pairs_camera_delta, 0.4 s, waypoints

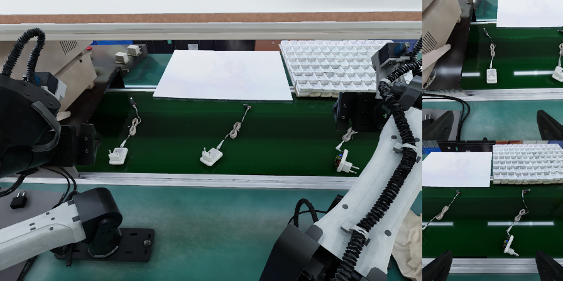R 299 -62 523, 4 -20 98, 100 2 -4, 94. L -264 -4 498, 5 -14 99, 100 4 -4, 94. Camera 554, -2 -73 -69

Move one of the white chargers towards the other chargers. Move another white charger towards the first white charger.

L: position x=+14 y=+4 z=+8 rotation rx=-3.3 ry=-2.0 rz=+1.1
